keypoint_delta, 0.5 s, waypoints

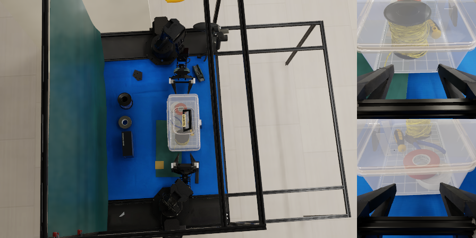R 21 2494 715, 0 30 -95, -100 0 0, 61. L 35 2495 357, -1 34 94, 100 1 1, 60. Camera 2556, 0 98 22, 100 0 0

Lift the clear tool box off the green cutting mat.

R504486486504496500496496500 L501483519502494503494494501
